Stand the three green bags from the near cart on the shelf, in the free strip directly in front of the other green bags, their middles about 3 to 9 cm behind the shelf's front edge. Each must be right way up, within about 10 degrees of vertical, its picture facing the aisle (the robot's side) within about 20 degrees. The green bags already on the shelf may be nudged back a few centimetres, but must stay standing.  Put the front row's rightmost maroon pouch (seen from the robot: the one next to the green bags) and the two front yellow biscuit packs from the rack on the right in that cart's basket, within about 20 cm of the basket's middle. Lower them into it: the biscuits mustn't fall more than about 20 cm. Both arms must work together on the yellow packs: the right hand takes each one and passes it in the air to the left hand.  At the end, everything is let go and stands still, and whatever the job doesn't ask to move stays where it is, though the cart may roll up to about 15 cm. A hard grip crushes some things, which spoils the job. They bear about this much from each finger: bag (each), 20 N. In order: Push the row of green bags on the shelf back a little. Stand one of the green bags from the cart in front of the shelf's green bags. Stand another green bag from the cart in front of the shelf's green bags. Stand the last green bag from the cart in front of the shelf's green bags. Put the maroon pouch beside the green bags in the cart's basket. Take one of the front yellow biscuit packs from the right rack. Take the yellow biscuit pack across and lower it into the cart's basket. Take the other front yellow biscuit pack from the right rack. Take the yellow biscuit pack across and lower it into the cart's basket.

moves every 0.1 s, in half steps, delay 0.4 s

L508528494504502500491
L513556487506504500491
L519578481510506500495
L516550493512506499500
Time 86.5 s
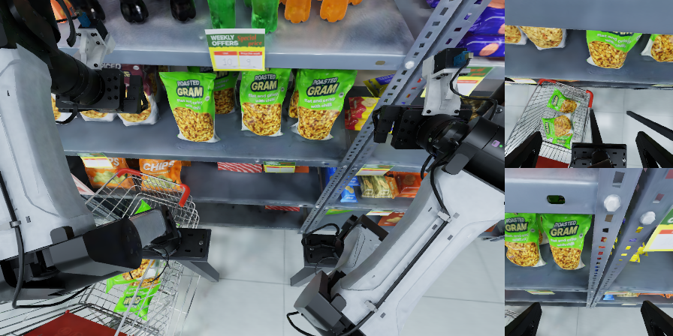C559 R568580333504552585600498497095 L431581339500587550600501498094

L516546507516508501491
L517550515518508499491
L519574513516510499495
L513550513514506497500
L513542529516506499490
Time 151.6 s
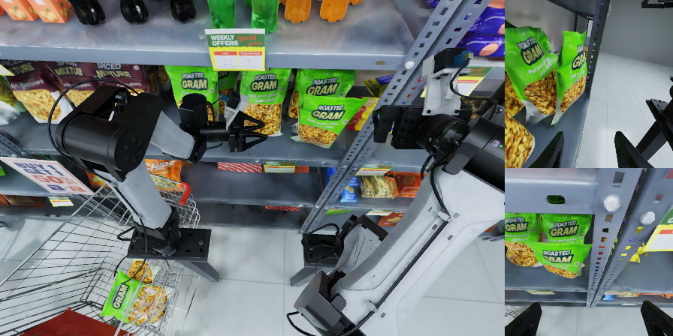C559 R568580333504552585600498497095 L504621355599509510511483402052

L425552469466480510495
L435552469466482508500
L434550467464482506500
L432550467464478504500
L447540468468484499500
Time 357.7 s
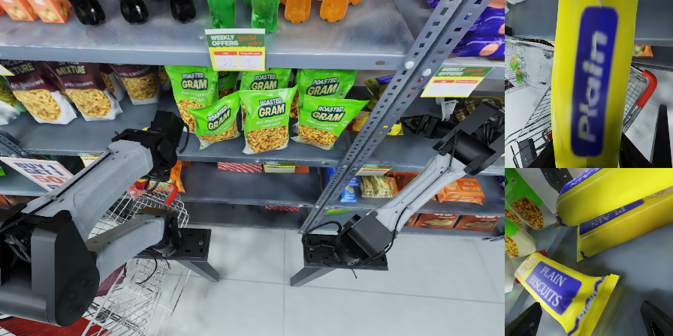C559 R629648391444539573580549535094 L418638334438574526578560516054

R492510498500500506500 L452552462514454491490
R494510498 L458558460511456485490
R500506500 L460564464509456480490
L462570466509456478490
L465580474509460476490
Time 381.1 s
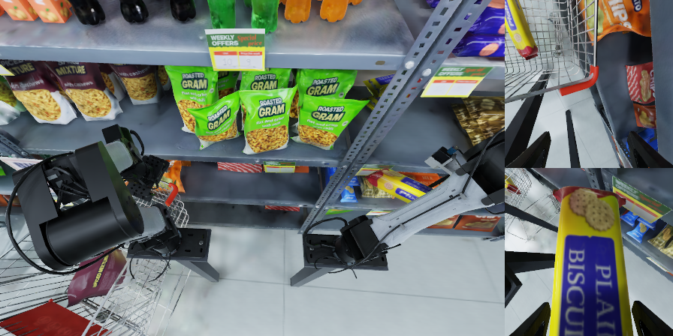C559 R611644317450584520574530559078 L424659336502597526539475589079

R410462502494492506490 L544466496499502488500
R394464507494490508490 L550458498501506486500
R416464506496492506490 L540464498502504490500
R420464510498496506490 L540464496501502488500
R415468514 L544464494499504488500
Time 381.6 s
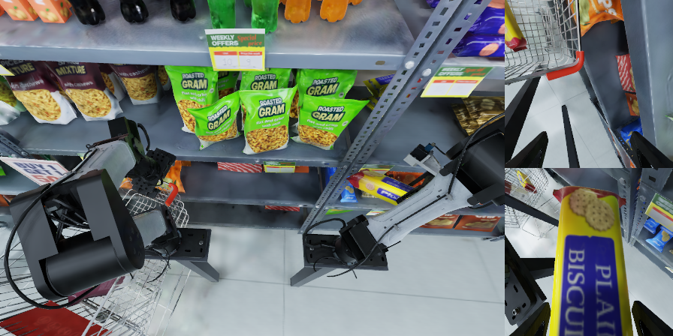C559 R596642317444582512568537563078 L431652337507595530542470586083

R397468519502498508490 L550456498501506486500
R415466516504500508490 L538464500501504488500
R419466516504504510490 L538464498501504488500
R413468516506504510490 L542464496501504488500
R399468515506504510490 L552454500503508486500
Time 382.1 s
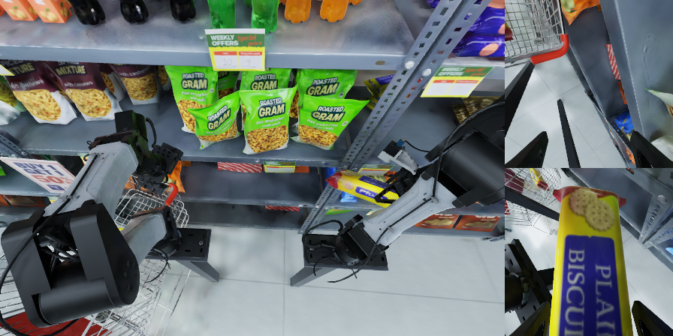C559 R583642319442581504564542564078 L438646338512594533544465583083

R414466512506504510490 L540462502501504488500
R416464510507508514490 L538462500501504488506
R412466510507510516490 L540462498501504488506
R398464509509508518490 L548454500503506488500
R416462508509508516490 L538460502504504490500
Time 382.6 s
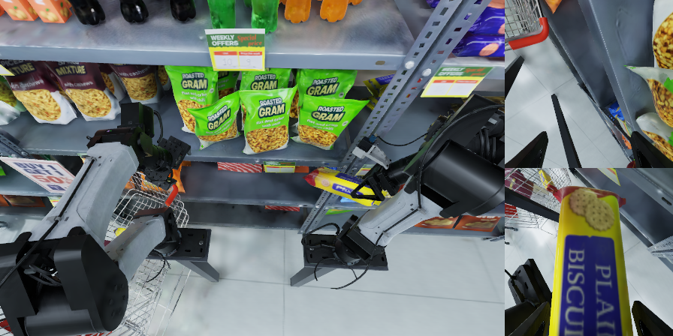C559 R567642321440580500560545566078 L446639338520591536547459578083

R418460508511510518490 L536460498503504488500
R412458508509512522490 L538458494503504488500
R396456505509510526490 L546450492505506488500
R416456506509510524490 L536458494504504490500
R418454508509512528490 L530458489504502490500
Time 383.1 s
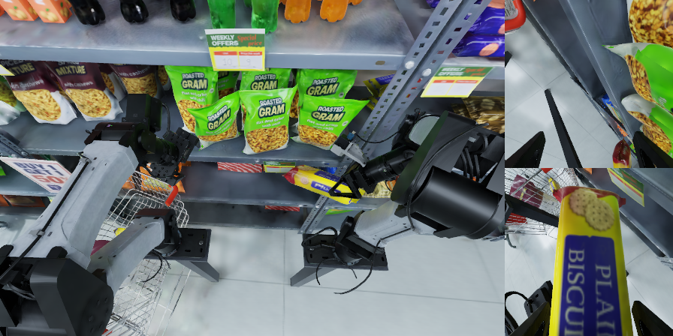C559 R551639322437578500559547565078 L455631339527588539549453573088

R414452508509512530490 L527458481504502490500
R400448506512510534490 L535448474506506490500
R418448506511508532490 L527456481506504492500
R421444514510510536490 L519458477504502492500
R415442518508506538490 L513462469504500492500
